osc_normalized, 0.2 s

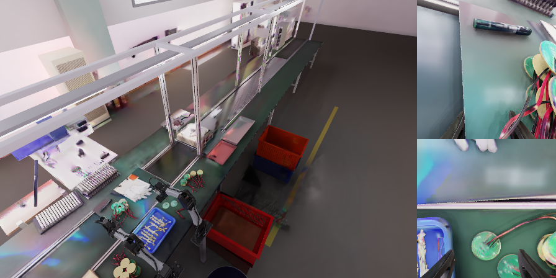R 454 -208 103, 40 1 -91, 1 -100 -1, 72. L 710 170 13, 79 -29 -54, -11 -93 35, 50. Camera -429 343 1705, 41 -61 -68, -83 -56 0

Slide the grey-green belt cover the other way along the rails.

[0.000, 0.000, 0.000, 0.000, 0.000, 0.000, -0.56, -0.025, -0.098, 0.004, -0.009, 0.002, -0.024, -0.03]
